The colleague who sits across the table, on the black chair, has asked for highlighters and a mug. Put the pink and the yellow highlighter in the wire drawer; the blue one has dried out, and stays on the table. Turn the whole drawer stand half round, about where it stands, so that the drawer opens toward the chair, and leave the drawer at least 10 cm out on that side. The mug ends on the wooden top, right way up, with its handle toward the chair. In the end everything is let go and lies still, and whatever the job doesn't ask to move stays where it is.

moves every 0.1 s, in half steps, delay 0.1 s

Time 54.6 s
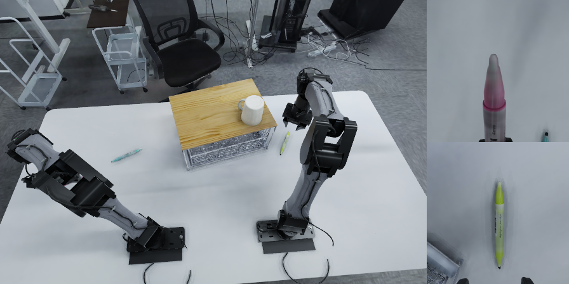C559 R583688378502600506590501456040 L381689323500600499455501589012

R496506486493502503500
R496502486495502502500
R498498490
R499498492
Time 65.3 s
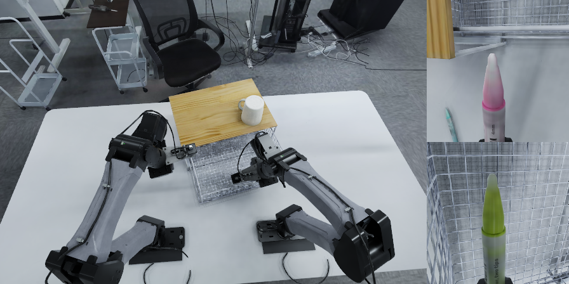C559 R544695330490595528472470591012 L466664326509593535529531410012

R500500504
R500500504
R500500504
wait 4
R488496523503498503490
R478494543506498504490
R470498560502498504490
R462496572502498505490
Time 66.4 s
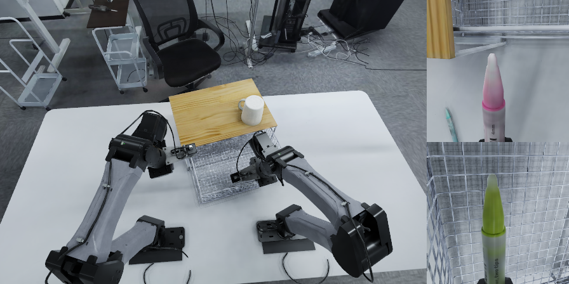C559 R543697331492597524471474592012 L466664326509593535529531410012

R458494582505498506490
R460498586505500506490
R470514570502500504490
R480530553501500502490
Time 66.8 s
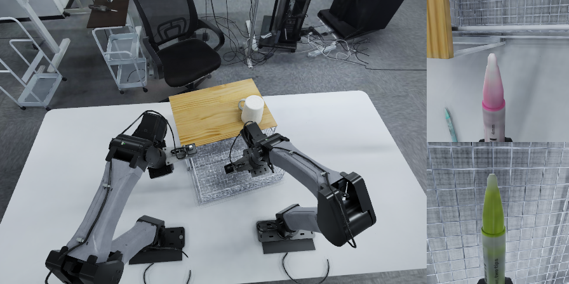C559 R539700339494598519471480593012 L466664326509593535529531409012

R487530534
R491524528504498505490
R496508520504498505521
R500500509502500504521
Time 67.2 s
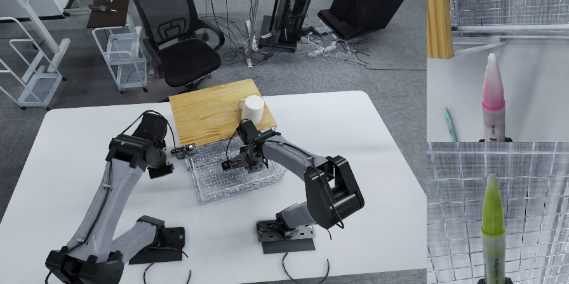C559 R537704343495598518471482594014 L466664326509593535529531409012

R503490497498500501517
R506482489496500500500
R512458477493500499500
R514434467492500497500
